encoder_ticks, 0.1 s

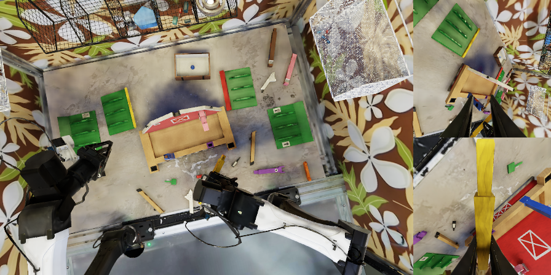R joints 59 74 57 -54 9 -83, 160 -77 136, 27 18 -94, 57 76 31, 18. L joints -4 73 69 -48 21 -55, 333 222 243, 56 -39 -73, 48 -57 67, 29. Camera 248 -70 867, 8 -2 -100, -21 -98 0
2720,2894,2697,1431,2146,1098,18,2007,2878,2836,1508,2287,1417,29

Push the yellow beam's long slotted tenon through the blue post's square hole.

2685,2841,2727,1479,2180,1069,0,1966,2897,2877,1481,2301,1505,30
